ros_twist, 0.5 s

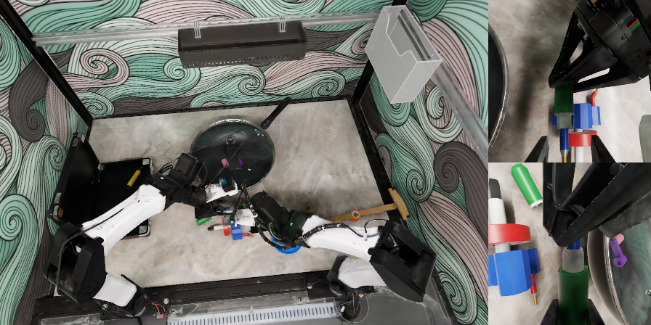R 237 -45 103, 58 47 -67, 78 -11 61, 20. L 233 22 138, -4 -66 -75, -99 -7 11, 34. Camera -116 -31 968, 52 -2 -86, -9 -100 -3

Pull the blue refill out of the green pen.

right_twist: {linear: {x: 0.000, y: 0.000, z: 0.000}, angular: {x: 0.00, y: 0.00, z: 0.00}}
right_gripper: {position: 0.000}
left_twist: {linear: {x: 0.001, y: 0.000, z: 0.001}, angular: {x: 0.00, y: 0.00, z: 0.00}}
left_gripper: {position: 0.034}
